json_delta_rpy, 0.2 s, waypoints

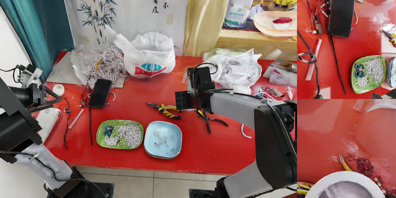R 360 -128 68, 60 10 -79, 16 -99 0, 81. L 250 348 160, 41 -56 -72, 0 -79 62, 53. Camera -120 3 699, 60 4 -80, 6 -100 0

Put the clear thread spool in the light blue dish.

{"right": {"position": {"x": -32.7, "y": 20.1, "z": 9.5}, "rotation": {"roll": 0.3, "pitch": -0.7, "yaw": 6.3}, "grip": 0.44}, "left": {"position": {"x": 0.0, "y": 0.0, "z": -0.1}, "rotation": {"roll": 0.1, "pitch": 0.0, "yaw": 0.0}, "grip": 0.58}}
